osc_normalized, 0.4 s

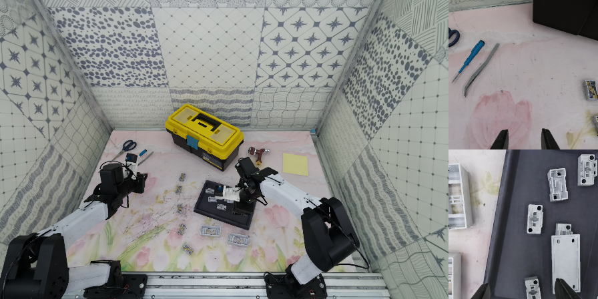R 260 -107 87, 4 37 -93, 99 -12 0, 54. L 373 278 125, 80 -14 -59, -17 -99 0, 28. Camera -109 -63 886, 63 0 -77, 0 -100 0

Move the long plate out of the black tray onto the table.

[0.165, -0.003, 0.038, -0.048, 0.004, 0.034, -0.23, 0.000, 0.000, 0.000, 0.000, 0.000, 0.000, 0.34]
